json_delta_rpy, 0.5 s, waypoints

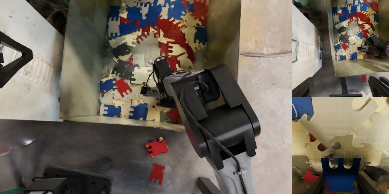R 334 -17 74, -2 -2 -100, 100 -1 -2, 53. L 278 259 591, 45 -3 -89, 0 -100 3, 92. Camera 207 4 803, 16 11 -98, 16 -98 -8

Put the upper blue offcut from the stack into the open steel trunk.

{"right": {"position": {"x": 6.5, "y": 3.3, "z": 1.6}, "rotation": {"roll": 0.4, "pitch": -0.5, "yaw": 1.0}, "grip": 0.52}, "left": {"position": {"x": -0.1, "y": -0.1, "z": 0.1}}}
